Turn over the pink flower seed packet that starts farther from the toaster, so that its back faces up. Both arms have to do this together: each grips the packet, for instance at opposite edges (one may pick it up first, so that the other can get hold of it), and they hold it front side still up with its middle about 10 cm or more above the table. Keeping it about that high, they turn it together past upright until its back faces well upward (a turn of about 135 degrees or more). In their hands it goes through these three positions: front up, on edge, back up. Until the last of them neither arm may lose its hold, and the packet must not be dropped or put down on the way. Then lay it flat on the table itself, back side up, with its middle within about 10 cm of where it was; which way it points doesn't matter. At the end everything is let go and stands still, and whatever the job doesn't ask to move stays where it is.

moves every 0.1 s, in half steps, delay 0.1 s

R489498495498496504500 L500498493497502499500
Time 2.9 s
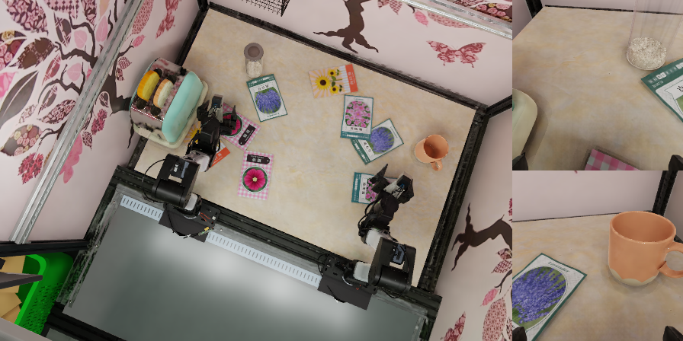C581 R623830303552526581584501446094 L469838366517542589598503480094

R479496490496492508500 L499496484494504499500
R446490482490482517494 L497492463486508497491
R419490474483474524494 L496484445481512496491
R382502467472466534491 L495486423471516493485
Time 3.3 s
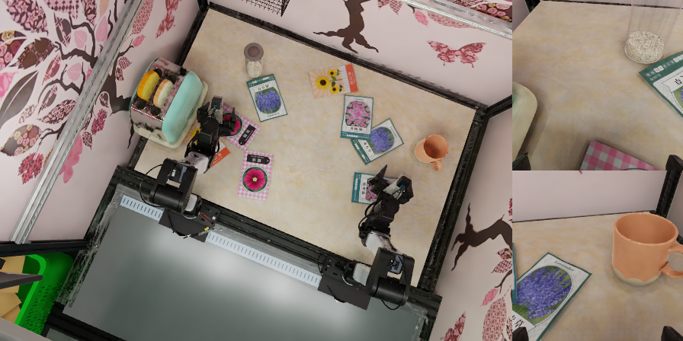C581 R620826301548528583586503450090 L469837363519545587598502478088

R365524462461462539494 L496498406462518495490
R353544463452464540491 L497518390452520494485
R355546467449468538493 L498532382445522494490
R356544468448474534490 L501538378442522494485
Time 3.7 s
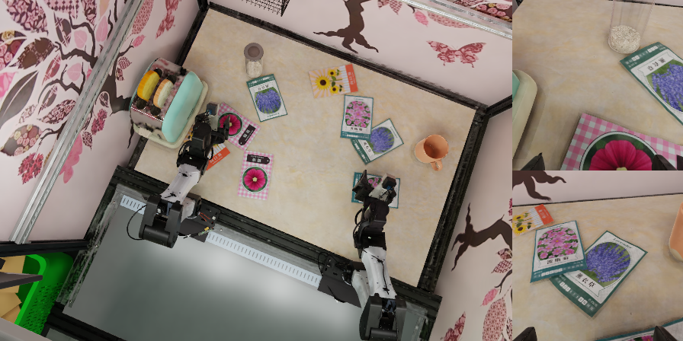C581 R601822299527539588593512466081 L468830354526550582596497472072

R364538468451480531494 L505534377441520492490
R367532470453484527491 L510522381444520490485
R374530473454488525494 L512512384448520488490
R378528478454490522490 L514512386446518486485
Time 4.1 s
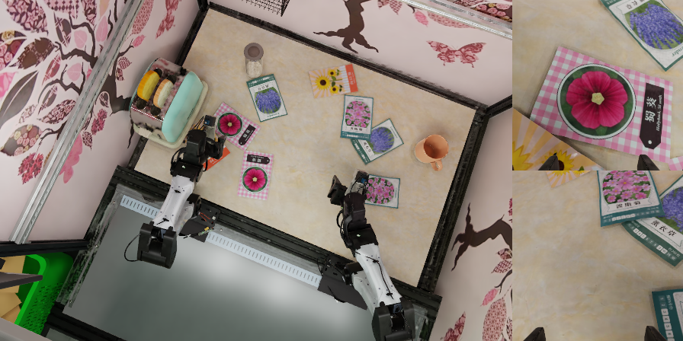C581 R572827296499562578596522484067 L468835335535569563593484466050

R378524482456492518493 L517512384445518484490
R376524486456492518491 L521514383444516483485
R373526488455492516494 L524512384443514481490
R371528490453490516491 L529516390441512478485
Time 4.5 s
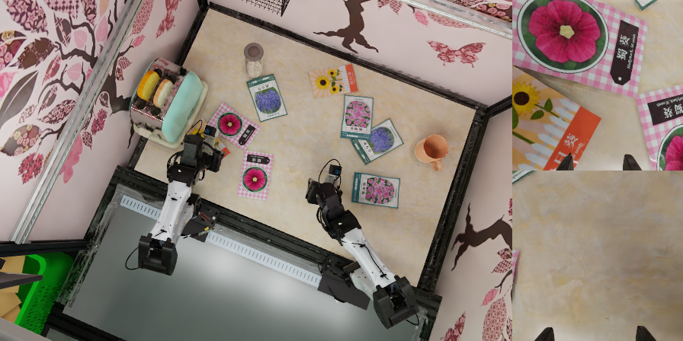C581 R550831295486577562595527488056 L469838319543580541589470465032

R370532488451490514493 L535516396440510476490
R369540486445488512490 L541518408440508473486
R370546485440486508494 L545524418437506473490
R391556483433486502492 L547528434441504475491
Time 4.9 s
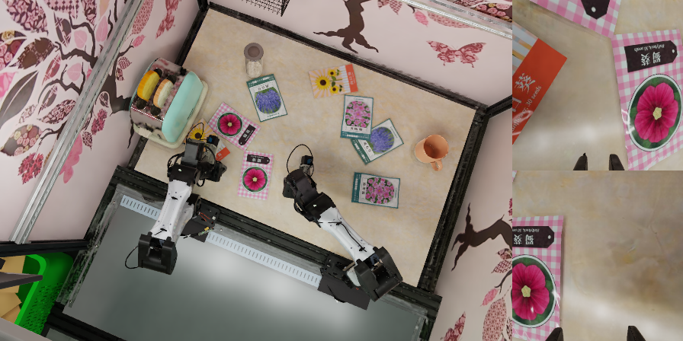C581 R530835295477587544594531489045 L472841307551584520585455471016

R411560477432486496495 L546532444444500475500
R451552468442488494500 L541520464461498479494
R478542462453492491500 L534508482475498481500
R499524460467494491500 L525496495489498484500
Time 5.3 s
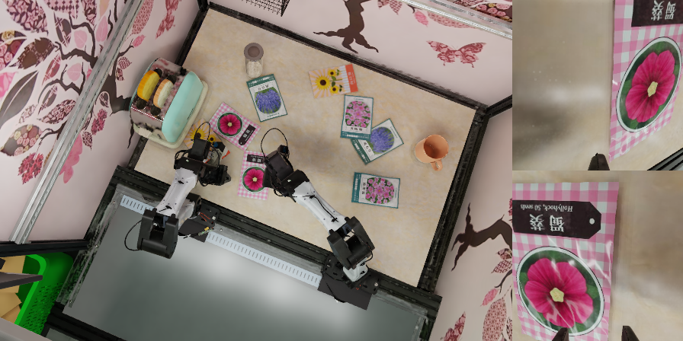C581 R512844298473595514595529487038 L478848297558581493580442487000

R504512471478498493500 L519494496492498488500
R505506479487498495500 L513492494494500492500
R505506482491498497500 L510494490495500493500
R504506488492498496500 L508494490494500495500
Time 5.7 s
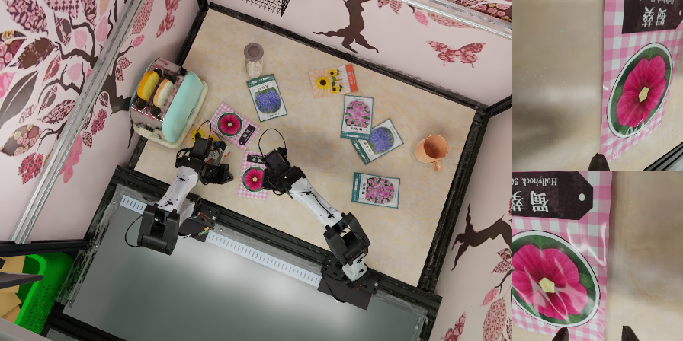C581 R512846295474597506596526486038 L480848298561579492578439488000

R502504489493498497500 L508494490494500495500
R503504491495498496500 L506496491495500496500
R503504493 L504498492
R501504497 L503498493
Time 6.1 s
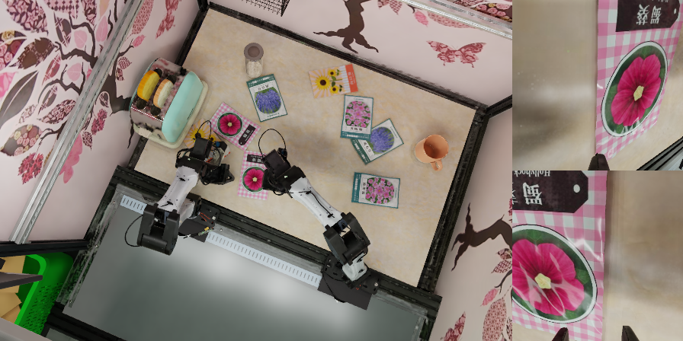C581 R513846294475597503596525486038 L480847298562578491577437489000

L499500496
L498500497
L498500497
hold
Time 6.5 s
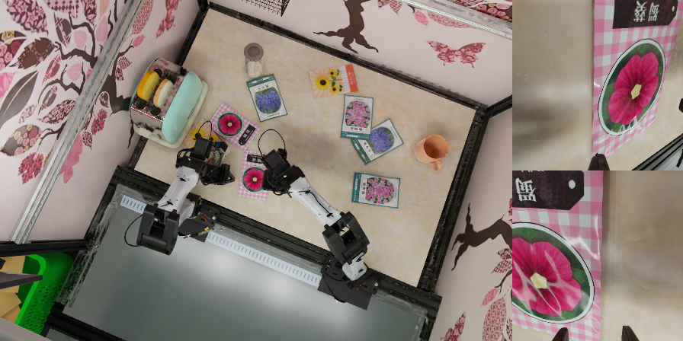C581 R513847293476597502596524486038 L481847297563577491577437490000

hold
hold
hold
hold
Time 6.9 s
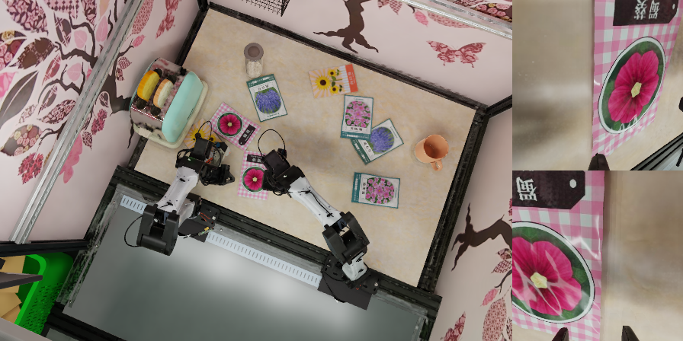C581 R513847293476597502596524486038 L481847297563577490577437490000

hold
R495500506500502500500 L511504512500502500500
R491502511 L523506526
R491514511500504500500 L524520527
R496526505 L520522532506502498500
R500530500 L516520533512500496500
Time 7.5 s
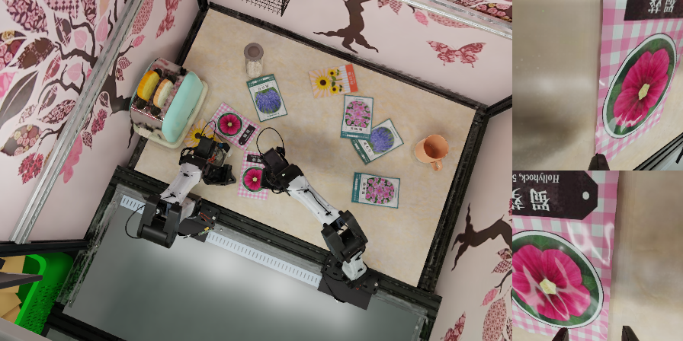C581 R511847295475597503596525486038 L482849296561578485578438492000

R500530500 L510522525509500496500
R502530499 L507522517508500497500
R504530495 L506516515506500498500
R505532494 L506514515508500497500
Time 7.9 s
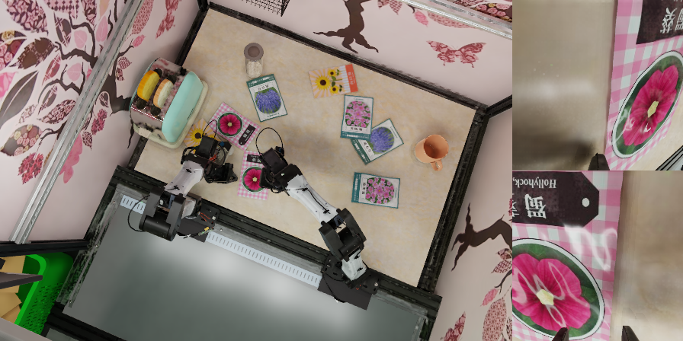C581 R510849296475597503596525487038 L483853298562578487577437491000

R507532493 L503514515506500498500
R507530493 L501516512
R509530492 L495518511
R508524494 L493518507
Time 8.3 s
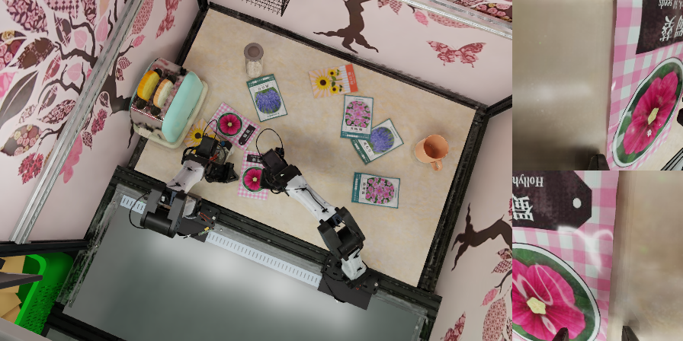C581 R511852296475597503596525487038 L484854299564576488575435490000

R508520494 L492518506505500504500
R508520494 L490518507505500507500
R508520494 L489518505506500508500
R508520494 L489518505504500509500
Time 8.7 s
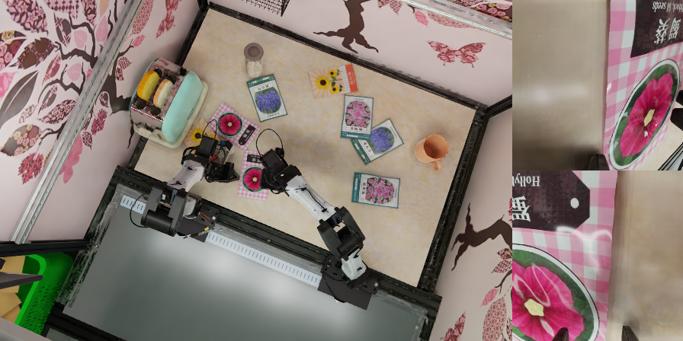C581 R511852296475597503596525487038 L485854299566574488574433490000

R508520494 L487518506504500509500
R508520494 L487518506504500509500
R508520494 L487518506504500509500
R508518494 L489516505504500509500
R508520494 L488516504504500509500
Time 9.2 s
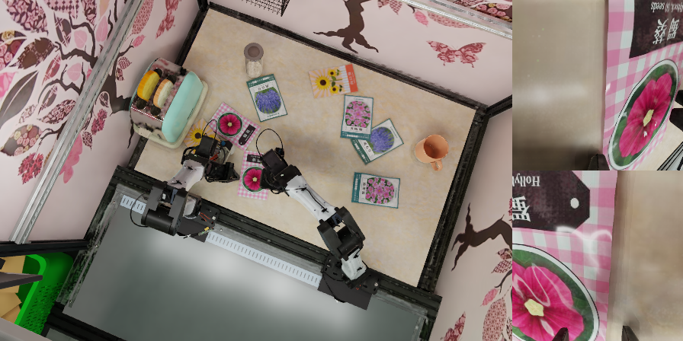C581 R511852296475597503596525487038 L485854300566574488573433490000

R508520494 L488516504504500509500
R505512497 L501512502504500509500
R503506501 L516508499504500509500
R503506501 L522508500504498509500
R503506501 L520508501501496509500
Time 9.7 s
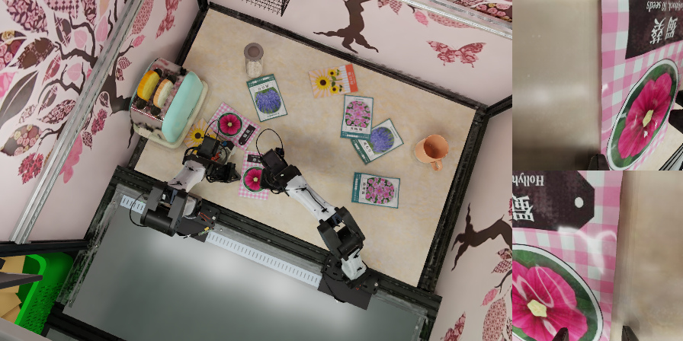C581 R511852296475597503596525487038 L487854299565575488574434487000

R497504502498504504500 L511510502500494507500
R490502502498504508500 L507510503500494507500
R488500504500504517500 L505510504502496506500
R483496504502504528500 L502510503
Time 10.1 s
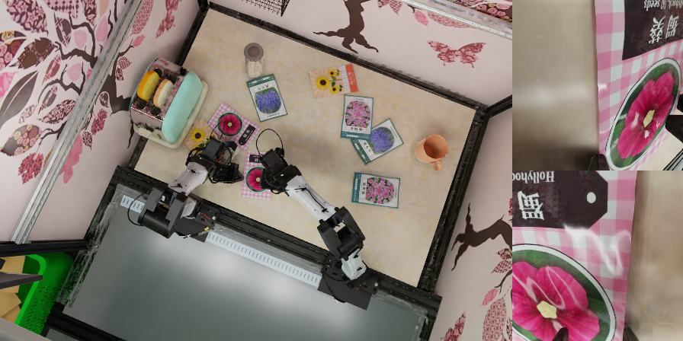C581 R511852296476597503596525486038 L488854299564576488575435488000

R481492504504504541500 L502510503
R475488503506502547500 L502510503
R472482502506500551500 L502510503
R471478503505498553500 L501510502
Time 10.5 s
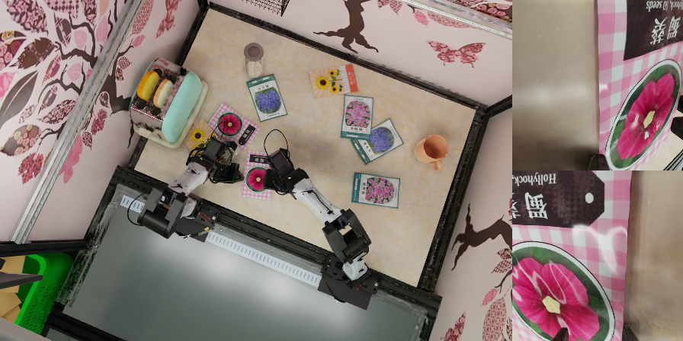C581 R511852296463593506592537485038 L489854299564576489575435489000

R469474504508498553500 L499510503
R467468506509498555500 L499510503
R467464506510498556500 L499510503
R466458504510496556500 L499510503
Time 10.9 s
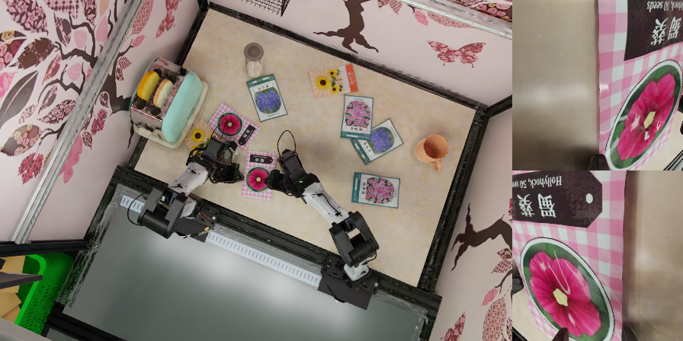C581 R512851296447584509583554484038 L489854299564576489575435489000

R466452504510494554500 L499510503
R465446505513494550500 L499510503
R466440504512494542500 L499510503
R466434504513492540500 L498510501
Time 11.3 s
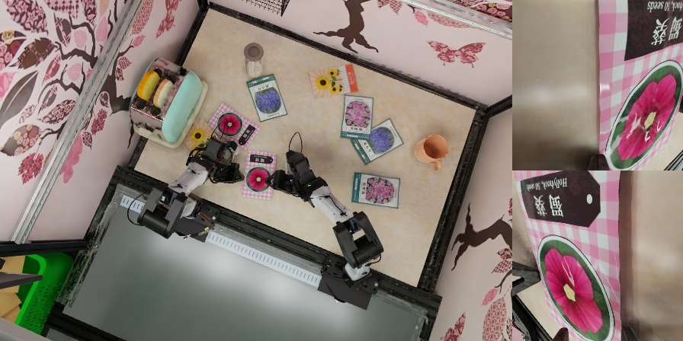C581 R512850296434574511573567484038 L489854299564576489575435489000

R468428503512492535500 L498510501
R469420504513492533500 L498510501
R471416503512492528500 L498510501
R472414505512492528500 L498510501
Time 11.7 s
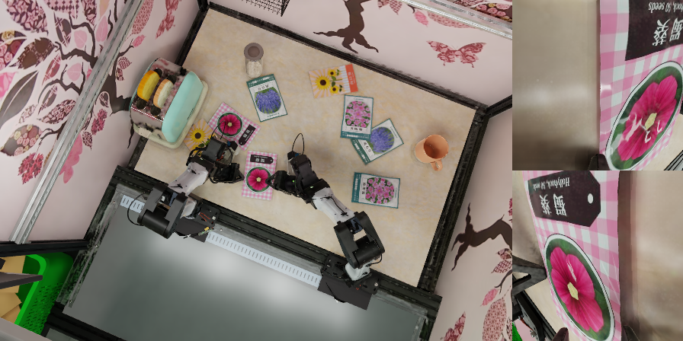C581 R512850295431571511569570483038 L489854299564576489575435489000

R473414507513492525500 L498510501
R476418507512492521500 L497510499
R477424509511492516500 L499510498
R478430510512494514500 L499510498
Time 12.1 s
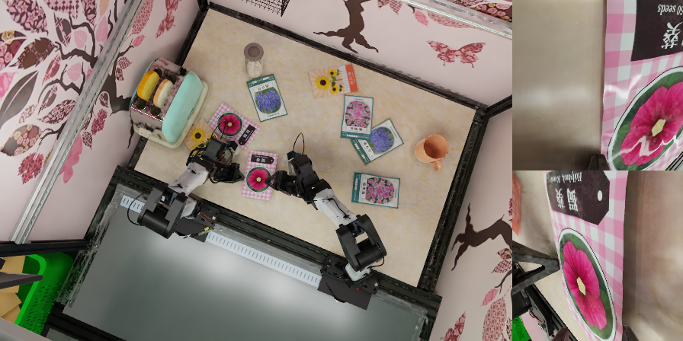C581 R511846295428569511567572483038 L489854299564576489575435488000

R474438511512494511500 L497510499
R469446512511494509500 L497510499
R465454512511494509490 L496510498
R463464513510496510490 L496510498
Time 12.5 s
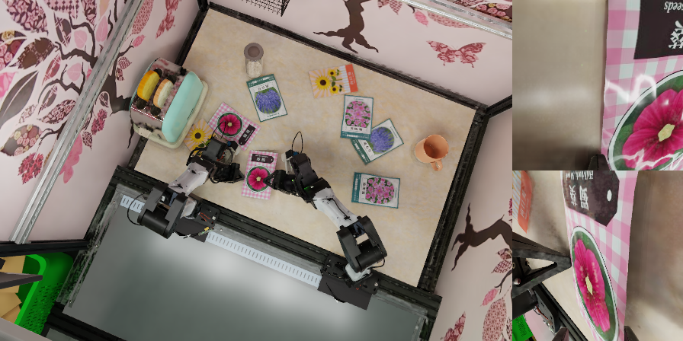C581 R510843295428568510567573485035 L489854300564576490575435488000

R469478512509498513481 L496510498
R476492512507500514486 L496510498
R486500512506500513478 L496510498
R496506505504500509485 L496510498
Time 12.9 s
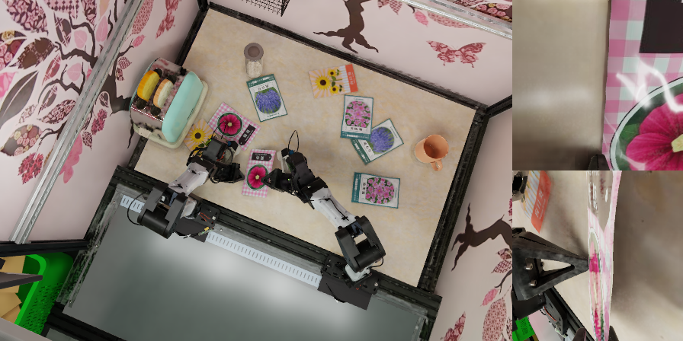C581 R506841296425566511565575488009 L489854300564576490575435488000

R498504501503500508500 L496510498
L496508498
R500496500 L493498497
R500490500 L489488498
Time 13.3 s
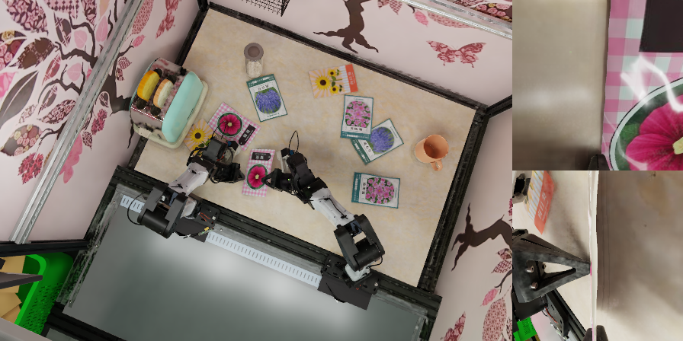C581 R506842297424564512563577489003 L490854300564576490575435488000

R509474499504502509498 L482470498
R516458499505502514498 L475454503
R535440495506504520498 L481444508502496492514
R554420497509508528498 L490442514505494479506
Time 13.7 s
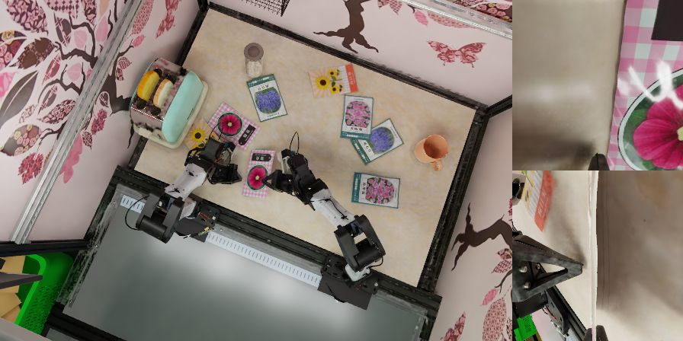C581 R507842295423563511562578488003 L486852299562578489577437490001

R573408500514510534498 L506434508504492463507
R579404501516508537498 L523422506502492450500
R585408497517506539498 L540418502501496446509
R588414493518506541498 L550418499498500445506
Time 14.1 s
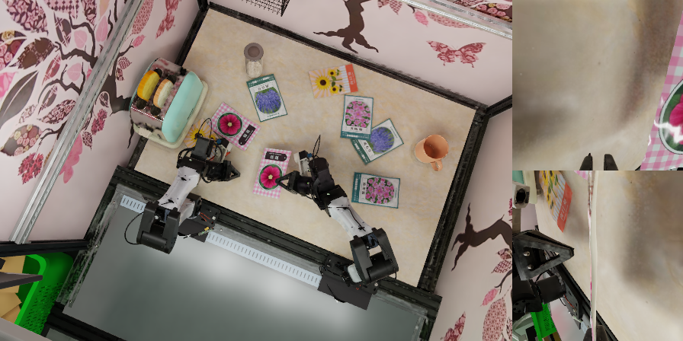C581 R519833295417553519551585485003 L486845301572570496569428494010

R591418488520504542498 L560418502497500446509
R589420485521504544498 L565416509498502448506
R582422485522502546498 L569416508497504451510
R573422483525502546498 L570416513499506452507
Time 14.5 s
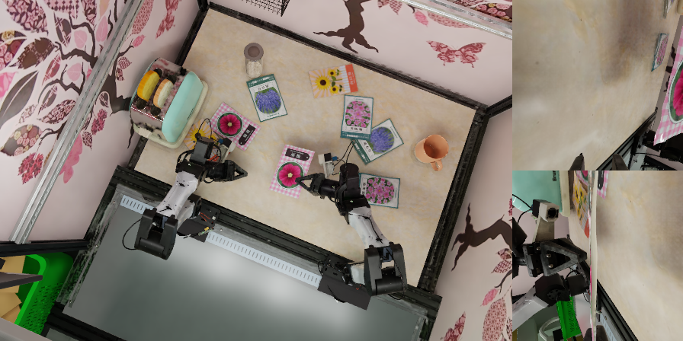C581 R536826295412537529534593485003 L492838300584554496554416498021

R557426485526500545498 L571416514500508454510
R544428486527500542498 L571416514501508456506
R526432489527498535498 L572418513499512457509
R517440493526500531498 L571416511499512457506
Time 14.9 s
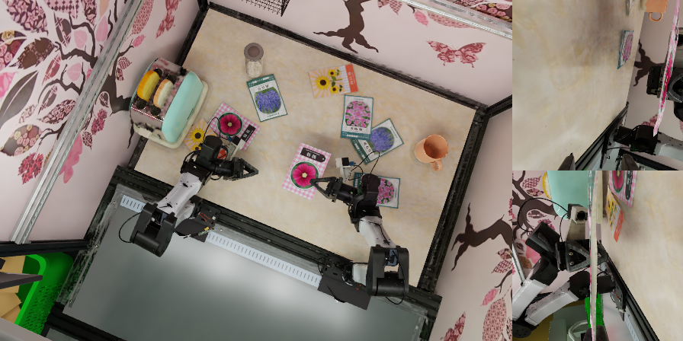C581 R546820293408517536513598488003 L502831301591540492540408500033

R510448493523498523498 L571416511502516457510
R508452494521500517498 L570414510504518456507
R507454495521500510498 L571412507505522455510
R505462494518500505498 L572410506507524454506
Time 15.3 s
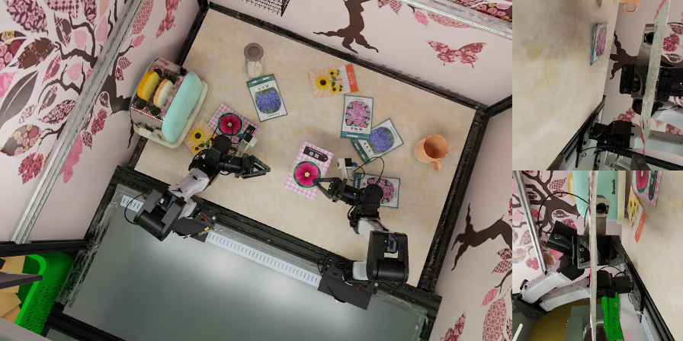C581 R547817293407505537502600492003 L512827301595527485528404506045

R505476494511500502498 L570408503510528454508
R505484494508500502498 L566404503513532452505
R504488495507500500498 L550408502516530457500
R502492496 L535422498517528461500
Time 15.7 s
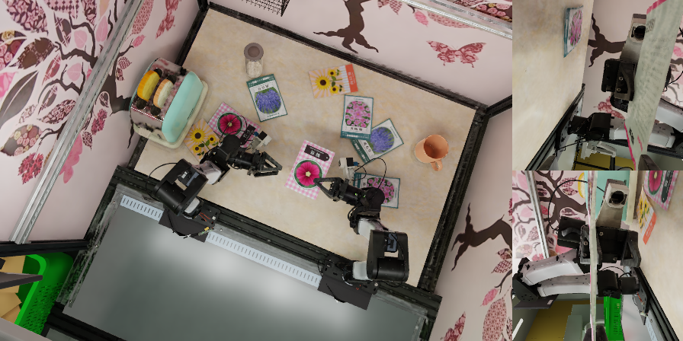C581 R548814293407501537500600497003 L522823302596513474516402510054

R501494497 L519434492518520470500
R502496499 L510446493517516476500
L505454494516510481500
L506462498514508485500
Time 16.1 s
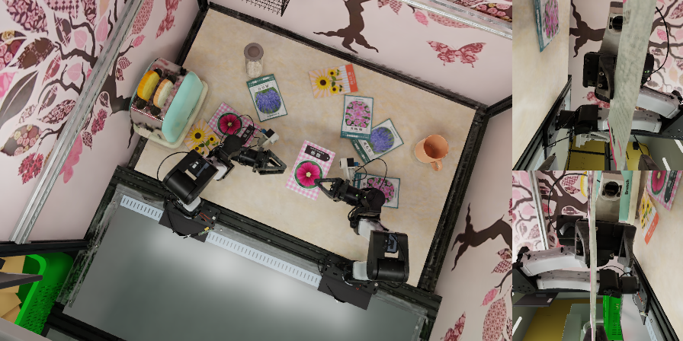C581 R548813293407501537500600499003 L525818301594504467507401508054

L506468501514506488500
L506472501512506489500
L504476499510506490500
L502484499507504493500
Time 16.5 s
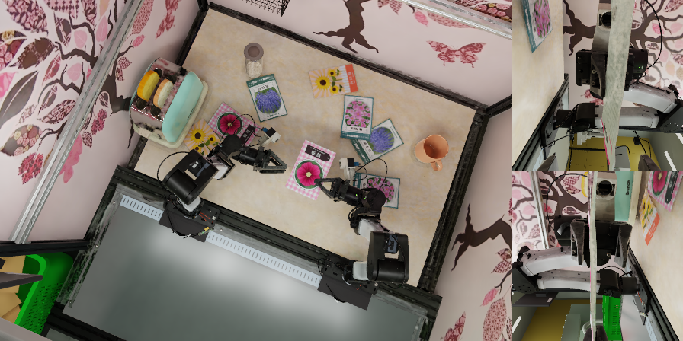C581 R548813293407500537500600499003 L525815301594502465504400504054

L502492499
hold
hold
L501504502
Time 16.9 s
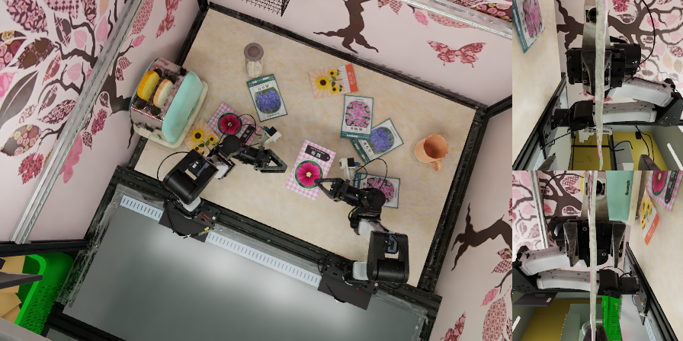C581 R548813293407501537501600500003 L525813301593500464501400501054

L501504502
hold
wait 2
L512500496
L526500492
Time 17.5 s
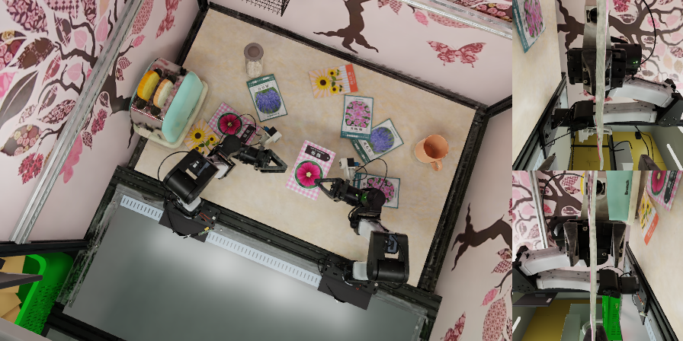C581 R548813293407501537501600499003 L525814301593500464501400501054

L543502485498498501494
L551504486499496503494
L546506493498494504474
L537508501499492503477
